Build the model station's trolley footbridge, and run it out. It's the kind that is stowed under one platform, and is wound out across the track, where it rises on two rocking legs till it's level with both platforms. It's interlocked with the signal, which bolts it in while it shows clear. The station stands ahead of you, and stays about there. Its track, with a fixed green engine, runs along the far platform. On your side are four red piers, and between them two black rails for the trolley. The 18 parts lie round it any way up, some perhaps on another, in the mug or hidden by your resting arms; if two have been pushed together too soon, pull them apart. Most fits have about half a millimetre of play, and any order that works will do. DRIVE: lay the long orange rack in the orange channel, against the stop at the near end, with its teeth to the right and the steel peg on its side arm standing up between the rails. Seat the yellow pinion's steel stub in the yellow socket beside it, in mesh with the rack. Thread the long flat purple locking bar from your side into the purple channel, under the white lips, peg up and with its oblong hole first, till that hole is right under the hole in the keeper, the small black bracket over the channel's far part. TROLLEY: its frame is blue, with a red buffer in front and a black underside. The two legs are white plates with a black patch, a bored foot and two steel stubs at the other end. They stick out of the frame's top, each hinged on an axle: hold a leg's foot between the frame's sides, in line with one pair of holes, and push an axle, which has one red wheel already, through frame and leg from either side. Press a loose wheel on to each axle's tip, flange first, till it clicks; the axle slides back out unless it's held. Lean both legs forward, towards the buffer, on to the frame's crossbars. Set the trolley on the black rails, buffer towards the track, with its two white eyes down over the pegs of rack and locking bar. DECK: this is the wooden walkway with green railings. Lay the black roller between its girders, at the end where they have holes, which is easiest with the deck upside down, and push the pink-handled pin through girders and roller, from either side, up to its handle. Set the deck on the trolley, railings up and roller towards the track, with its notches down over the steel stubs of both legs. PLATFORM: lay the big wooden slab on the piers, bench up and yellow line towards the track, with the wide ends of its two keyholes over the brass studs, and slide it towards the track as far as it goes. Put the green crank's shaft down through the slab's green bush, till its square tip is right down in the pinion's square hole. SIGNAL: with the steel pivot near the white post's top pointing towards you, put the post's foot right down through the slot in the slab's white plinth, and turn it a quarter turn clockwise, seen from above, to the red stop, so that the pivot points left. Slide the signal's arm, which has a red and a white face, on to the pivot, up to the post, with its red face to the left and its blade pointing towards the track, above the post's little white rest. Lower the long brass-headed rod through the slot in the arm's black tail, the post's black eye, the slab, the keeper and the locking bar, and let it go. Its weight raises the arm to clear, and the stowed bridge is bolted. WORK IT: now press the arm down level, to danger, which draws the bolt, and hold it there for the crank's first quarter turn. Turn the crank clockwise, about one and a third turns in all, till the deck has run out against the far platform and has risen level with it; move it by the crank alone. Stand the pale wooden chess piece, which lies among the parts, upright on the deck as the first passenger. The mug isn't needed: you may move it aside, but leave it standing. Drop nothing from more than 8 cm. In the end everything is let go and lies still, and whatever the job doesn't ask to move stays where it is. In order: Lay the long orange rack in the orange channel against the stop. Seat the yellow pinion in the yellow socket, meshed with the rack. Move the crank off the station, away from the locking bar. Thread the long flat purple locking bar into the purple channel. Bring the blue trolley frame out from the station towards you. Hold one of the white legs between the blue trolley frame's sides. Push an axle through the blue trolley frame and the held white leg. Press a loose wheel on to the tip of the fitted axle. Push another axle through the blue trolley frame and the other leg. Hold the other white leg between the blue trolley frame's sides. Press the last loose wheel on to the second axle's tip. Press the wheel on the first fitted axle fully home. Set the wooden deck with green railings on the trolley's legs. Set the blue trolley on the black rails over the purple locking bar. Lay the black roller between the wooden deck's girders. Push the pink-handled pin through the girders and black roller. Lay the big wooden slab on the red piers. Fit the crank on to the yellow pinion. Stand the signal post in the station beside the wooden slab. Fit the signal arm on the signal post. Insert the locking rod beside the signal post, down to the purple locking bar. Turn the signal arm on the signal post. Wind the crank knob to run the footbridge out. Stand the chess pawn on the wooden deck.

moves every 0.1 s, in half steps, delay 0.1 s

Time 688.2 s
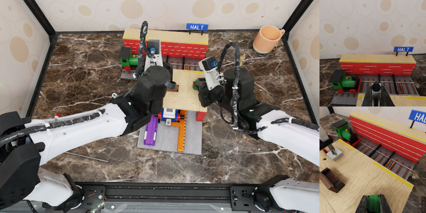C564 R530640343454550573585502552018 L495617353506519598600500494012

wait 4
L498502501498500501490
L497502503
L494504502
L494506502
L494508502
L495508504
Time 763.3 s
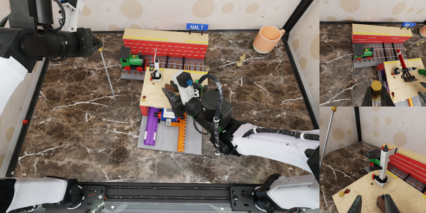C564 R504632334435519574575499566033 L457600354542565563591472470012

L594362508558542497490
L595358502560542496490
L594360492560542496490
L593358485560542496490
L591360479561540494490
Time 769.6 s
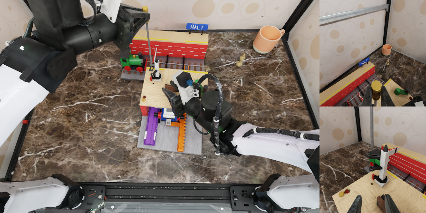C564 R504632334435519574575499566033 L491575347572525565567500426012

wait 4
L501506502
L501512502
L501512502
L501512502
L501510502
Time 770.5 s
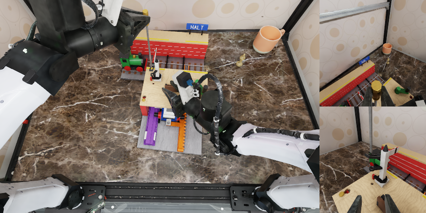C564 R504632334435519574575499566033 L491577347571526565567500426012

L501508502
L501508502
L501508502
L500506500
L500508500
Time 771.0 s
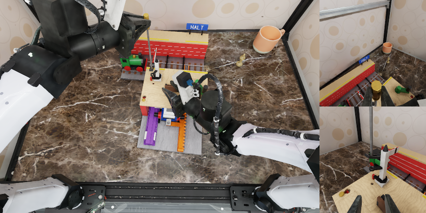C564 R504632334435519574575499566033 L491580347571526565567500426012

L500510500
L501508502
L501510502
L501508502
L501508502
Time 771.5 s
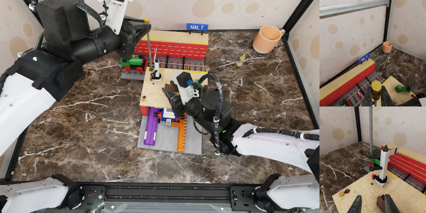C564 R504632334435519574575499566033 L491583347572526565567500426012

L501508502
L501508502
L501506502
hold
hold
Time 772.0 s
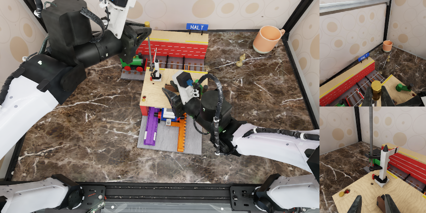C564 R504632334435519574575499566033 L491585347571526565567500426012

hold
hold
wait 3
L499506498
L499512498
L499516498
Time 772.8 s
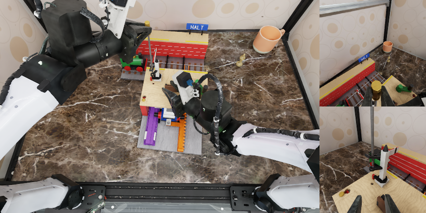C564 R504632334435519574575499566033 L491585347572525565567501426012

L499516498
L500514500
L500512500
L500512500
L500514500
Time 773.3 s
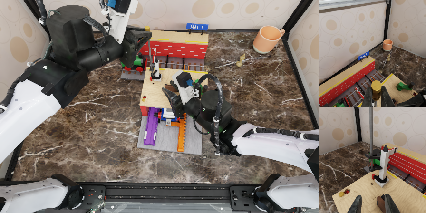C564 R504632334435519574575499566033 L491589347571525565567500426012

L500512500
L500512500
L500514500
L500512500
L500514500
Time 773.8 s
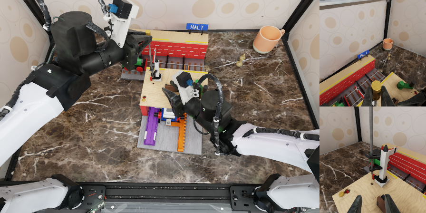C564 R504632334435519574575499566033 L491592347571526565567500426012

L500514500
L500512500
L500512500
L500512500
L500514500
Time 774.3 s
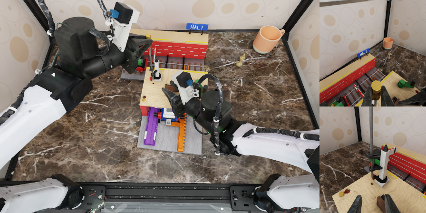C564 R504632334435519574575499566033 L491595347571525565567500426012

L500514500
L500514500
L500514500
L500514500
L500516500
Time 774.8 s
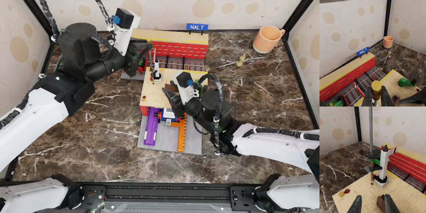C564 R504632334435519574575499566033 L491598347571525565567500426012

L500514500
L501514502
L501516502
L501516502
L501518502
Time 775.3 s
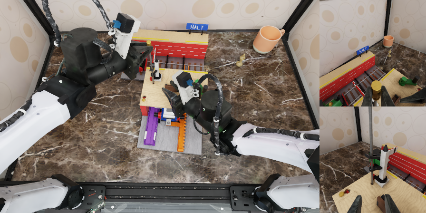C564 R504632334435519574575499566033 L491601347571525565567501426012

L501518502
L501520502
L501522502
L503522503
L503522503
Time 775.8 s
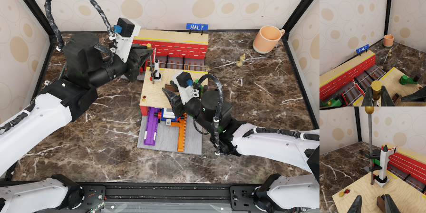C564 R504632334435519574575499566033 L491603347572524566567501426012

L503524503
L503526503
L503528503
L504530505
L504532505
